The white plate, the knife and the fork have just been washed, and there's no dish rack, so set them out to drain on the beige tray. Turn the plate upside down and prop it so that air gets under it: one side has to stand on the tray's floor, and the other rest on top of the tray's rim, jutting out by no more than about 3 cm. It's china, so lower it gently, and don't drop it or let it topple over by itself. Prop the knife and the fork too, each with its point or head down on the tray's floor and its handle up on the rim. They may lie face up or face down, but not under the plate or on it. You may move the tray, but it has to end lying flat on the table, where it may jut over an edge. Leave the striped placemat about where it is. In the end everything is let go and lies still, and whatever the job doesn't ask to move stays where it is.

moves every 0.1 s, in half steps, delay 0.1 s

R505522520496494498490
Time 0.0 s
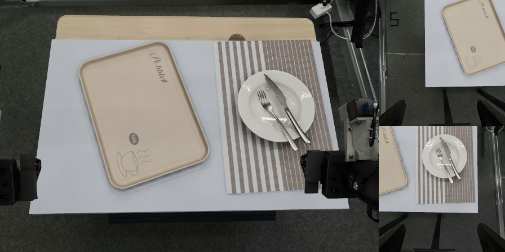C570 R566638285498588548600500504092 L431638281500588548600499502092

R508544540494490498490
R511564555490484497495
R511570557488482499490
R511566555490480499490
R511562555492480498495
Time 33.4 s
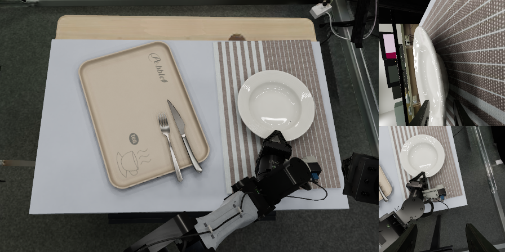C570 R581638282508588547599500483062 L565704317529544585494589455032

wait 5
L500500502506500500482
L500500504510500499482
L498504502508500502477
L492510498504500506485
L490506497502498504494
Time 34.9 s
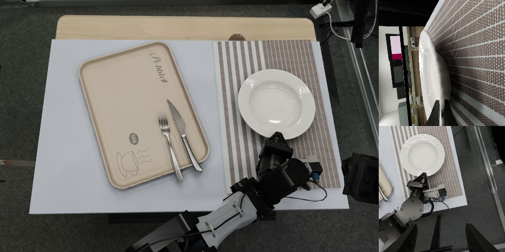C570 R581638282508588547599500483062 L566702318531540586494592460007

L468392506508502500494
L447380511510508497494
L425364524512512493494
L442370529513508489494
L444364533517508485494
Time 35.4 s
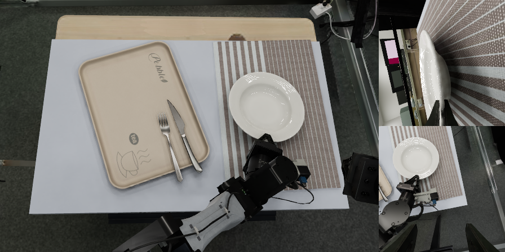C570 R581638282508588547599500483062 L554700317531547583484588456007

L448356529519512483494
L471356518519512483494
L493360518521508481494
L487354521521508479494
L491358515521508479494
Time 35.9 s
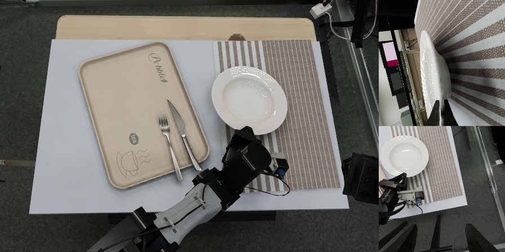C570 R581638282508588547599500483062 L545698319535549580480587456006

L495358518521504479494
L503358522523500477494
L481352523523504479494
L483354521523504479494
L487354525525502477494
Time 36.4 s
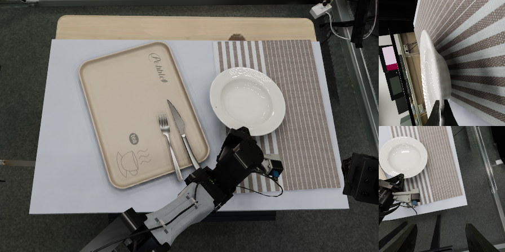C570 R581638282508588547599500483062 L541696319538550578478586455006

L499358524525500477494
L481354521523506479494
L483360517523506479494
L489358521525504479494
L477352525525504479494
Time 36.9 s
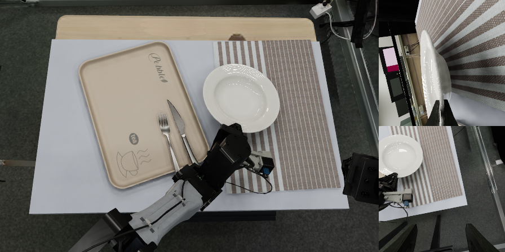C570 R581638282508588547599500483062 L537693321539549578478587456006

L485358519525506481494
L465348522525508481494
L477352521525506481494
L487358519525504481494
L477356517525510481494
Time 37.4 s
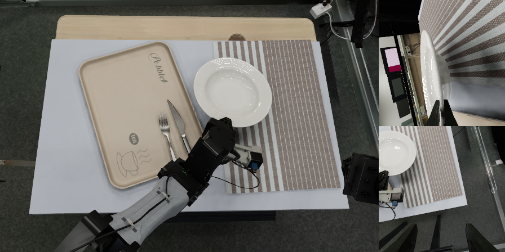C570 R581638282508588547599500483062 L530689323541548577478588457006

L459356518523514483494
L465358518523512483494
L457350522525512483494
L479358515527510482494
L471358512525516483494
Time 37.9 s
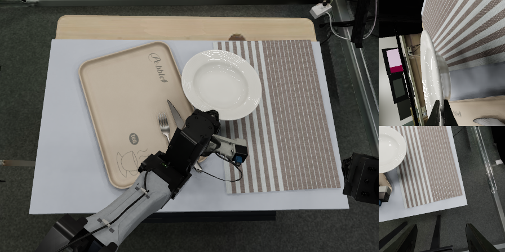C570 R581638282508588547599500483062 L521684325545548575477588458006

L463358512525516485494
L467362512525516485494
L469360514527514484494
L478362509527514484494
L480366505525516487494
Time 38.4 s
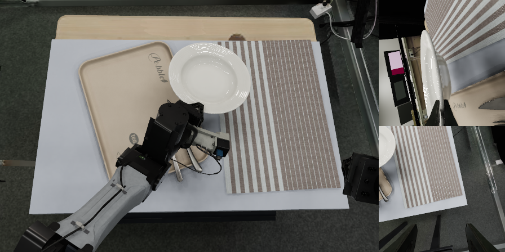C570 R581638282508588547599500483062 L512680328549548572475587458006

L482368505527514486494
L486370505527514486494
L490370505527512484494
L494372502527512484494
L494372502527510486494
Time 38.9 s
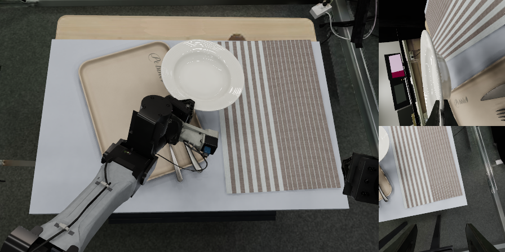C570 R581638282508588547599500483062 L508678329552548570474587459006

L492372502527510486494
L492372504527510486494
L498372504529508486494
L504374504529508486494
L508374502529508486494
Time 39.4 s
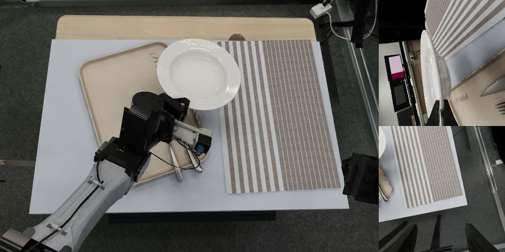C570 R581638282508588547599500483062 L505678329553549569473587459006

L508376502529508486494
L506374502529506486494
L506384504527506486494
L504404506521504489494
L504436508514502493494
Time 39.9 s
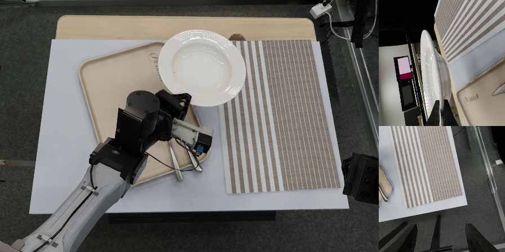C570 R581638282508588547599500483062 L506666328558540571476592468006

L502468506508500496494
L500490504
hold
L500502502476486471494
L500502502455472444494
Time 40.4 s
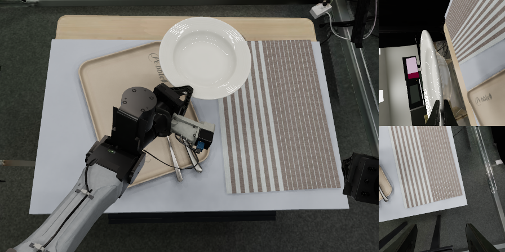C570 R581638282508588547599500483062 L507662329559536572480593470006

L500502502431458414494
L498502502416450395494
L498502502405444383494
L500502502401442379494
L500502502399440376494
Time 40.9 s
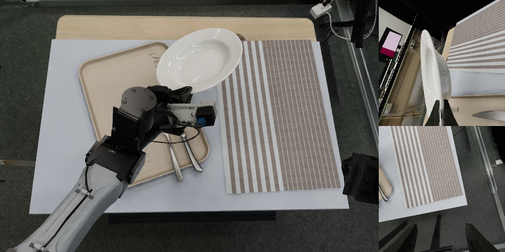C570 R581638282508588547599500483062 L507662329559536572542563435006

L500502502399440374494
L500502502399440374494
L500502502397440374494
L498502502397440374494
L500502502397440374494
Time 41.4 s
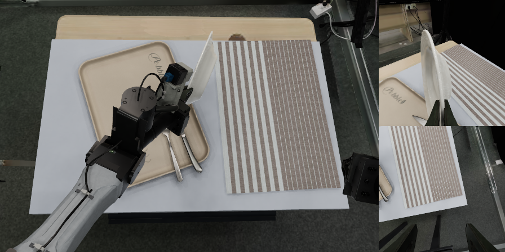C570 R581638282508588547599500483062 L507662329558537573581474448006

L500502502397440374494
L500502502397440374494
L500502502403442379494
L500502502407446387494
L472510508435466420494
